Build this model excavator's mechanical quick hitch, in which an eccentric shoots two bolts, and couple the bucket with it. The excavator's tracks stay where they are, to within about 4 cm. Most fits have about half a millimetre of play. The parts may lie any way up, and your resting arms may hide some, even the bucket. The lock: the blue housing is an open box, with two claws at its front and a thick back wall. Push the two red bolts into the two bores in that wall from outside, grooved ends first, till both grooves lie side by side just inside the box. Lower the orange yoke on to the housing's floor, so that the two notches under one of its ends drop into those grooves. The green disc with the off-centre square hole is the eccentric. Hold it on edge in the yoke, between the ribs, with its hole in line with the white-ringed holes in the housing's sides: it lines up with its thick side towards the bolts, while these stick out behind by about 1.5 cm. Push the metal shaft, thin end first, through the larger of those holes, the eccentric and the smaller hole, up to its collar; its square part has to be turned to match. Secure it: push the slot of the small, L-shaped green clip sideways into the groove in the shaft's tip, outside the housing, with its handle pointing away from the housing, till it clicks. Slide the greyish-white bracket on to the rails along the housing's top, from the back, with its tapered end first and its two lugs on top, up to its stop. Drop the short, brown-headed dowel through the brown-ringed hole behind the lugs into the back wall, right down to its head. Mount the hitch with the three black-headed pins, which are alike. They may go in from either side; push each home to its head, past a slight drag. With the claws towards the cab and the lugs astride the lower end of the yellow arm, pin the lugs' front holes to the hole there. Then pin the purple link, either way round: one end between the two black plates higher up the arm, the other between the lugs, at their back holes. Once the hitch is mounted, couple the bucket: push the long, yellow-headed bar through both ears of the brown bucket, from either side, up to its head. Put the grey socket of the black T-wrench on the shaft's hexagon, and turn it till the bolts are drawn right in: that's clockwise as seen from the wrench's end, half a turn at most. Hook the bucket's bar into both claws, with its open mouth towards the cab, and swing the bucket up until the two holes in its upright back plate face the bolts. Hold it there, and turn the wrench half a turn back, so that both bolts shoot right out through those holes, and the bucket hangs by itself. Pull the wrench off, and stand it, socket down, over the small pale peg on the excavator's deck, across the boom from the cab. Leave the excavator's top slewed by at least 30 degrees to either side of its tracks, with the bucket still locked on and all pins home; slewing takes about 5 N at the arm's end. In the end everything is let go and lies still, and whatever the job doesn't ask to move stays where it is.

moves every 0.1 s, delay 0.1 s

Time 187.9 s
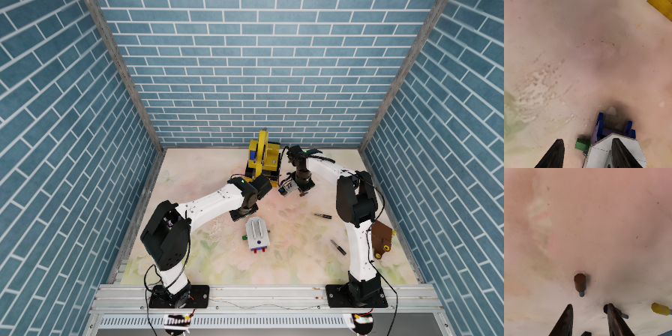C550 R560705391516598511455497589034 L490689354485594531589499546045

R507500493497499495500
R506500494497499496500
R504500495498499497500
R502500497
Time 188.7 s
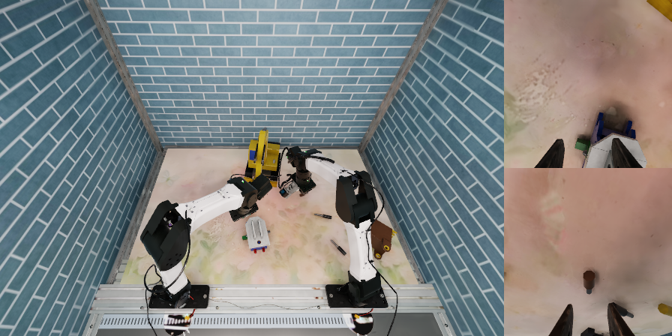C550 R561705389521597509453501588034 L490689354485594531589499546045

R501505502
R503510504501502501500
R503516504
R504520504
R504520502
R503516503
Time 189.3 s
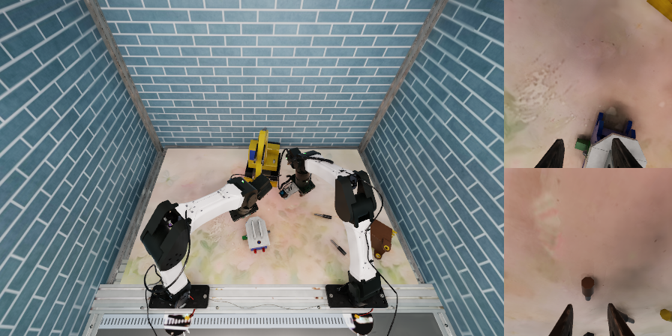C550 R561708390520597509453501588034 L490689354485594531589499546045

R503513503
R503512503
R504513501
R504514501
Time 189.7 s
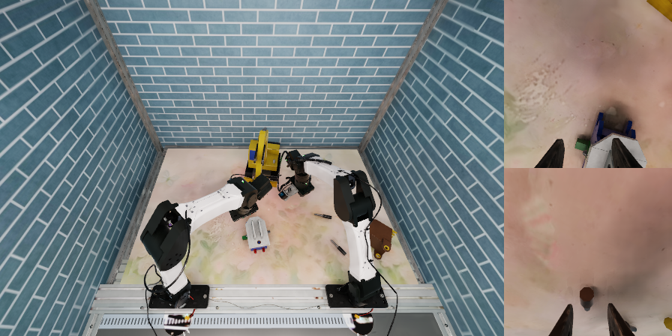C550 R561711390520597510453501588034 L490689354485594531589499546045

R505513501
R505511501499502500500
R505509501
R504506501
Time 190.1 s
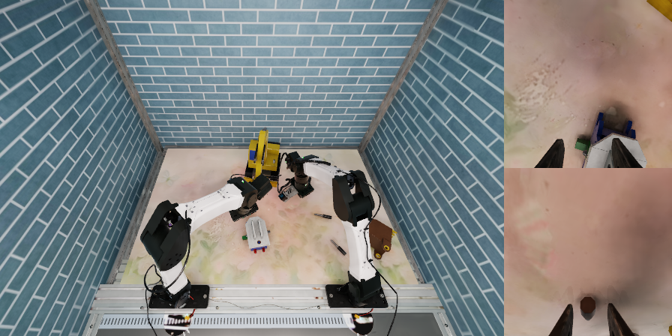C550 R561714390521597509453501588034 L490689354485594531589499546045

R504503502
R504501502
R504501502
R504501502
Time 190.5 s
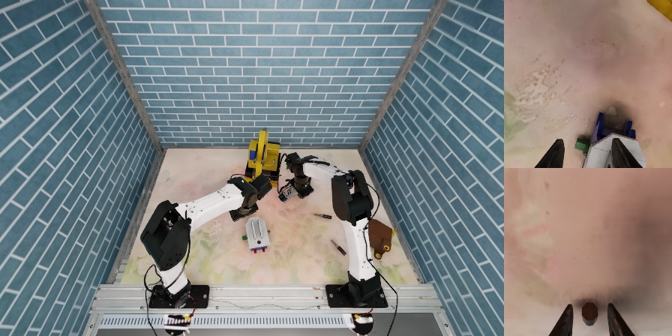C550 R561715389521597508454502589034 L490689354485594531589499546045

R503501502
hold
hold
hold
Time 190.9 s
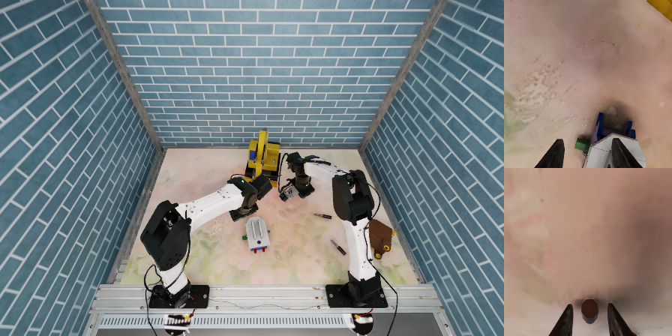C550 R563715390521597509455502589034 L490689354485594531589499546045

hold
hold
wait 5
R500501499500500500473
R500501499500500500473
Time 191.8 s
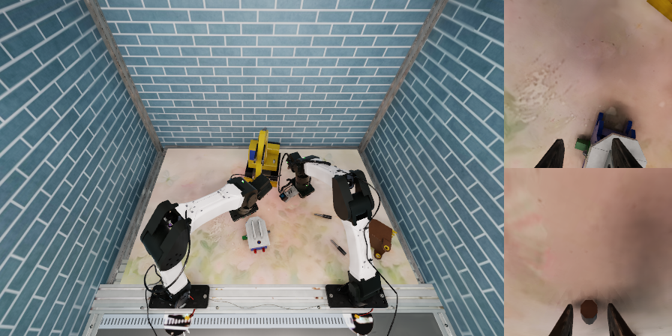C550 R563715390521597509455502589027 L490689354485594531589499546045

R499500500500500500486
R499500500500500500494
R499500500500500500494
R500500500500500500494
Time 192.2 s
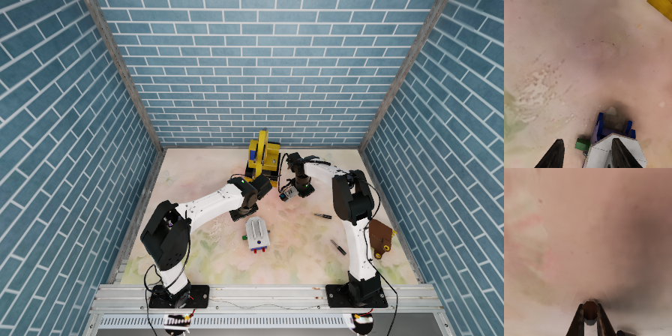C550 R563715390521597509455502589013 L490689354485594531589499546045

R497491497500501502490
R494482494501503503490
R488473485504508508490
R483464476506512513490
R477458468509515516490
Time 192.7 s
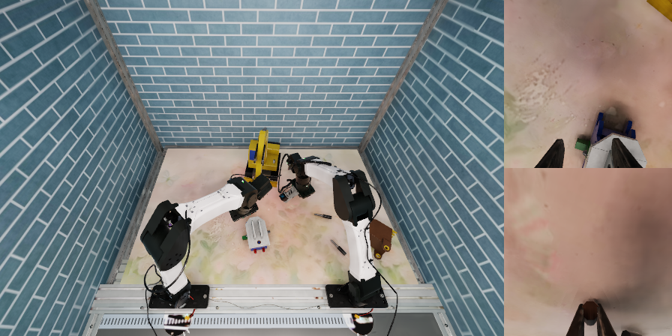C550 R563714387520598507459502591013 L490689354485594531589499546045

R470457470512516518490
R471464476512514517490
R474470475511514517490
R476473473510515517490
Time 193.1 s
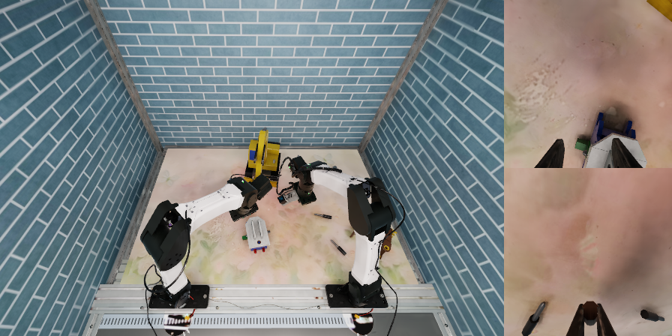C550 R558705375510599512473491596013 L490689354485594531589499546045

R477473472509515517490
R474469473511515518490
R473469473512516519490
R476473476510514517490
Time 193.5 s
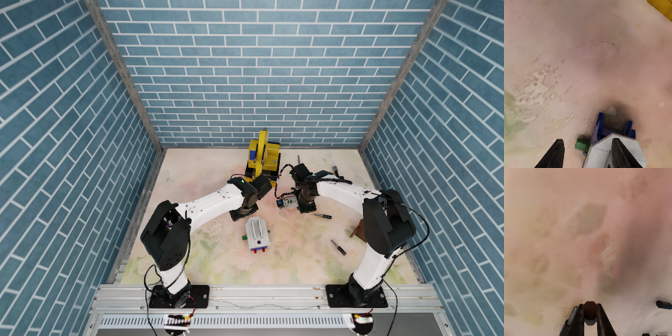C550 R554701364501598518488483598013 L490689354485594531589499546045

R475472476510516518490
R475473475510517519490
R478476480509515517490
R478474479511516518490
